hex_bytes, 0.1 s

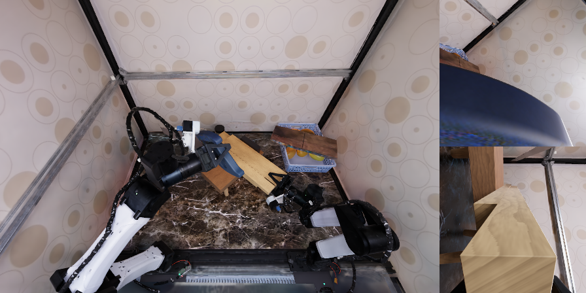R 226 732 425, -76 1 65, -1 -100 0, 59. L 10 408 338, 85 1 53, 33 -79 -52, 28. Camera 891, -1 76 65, 100 1 0

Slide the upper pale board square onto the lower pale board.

85B7F97BF8118988145F6800800800800800800FFF
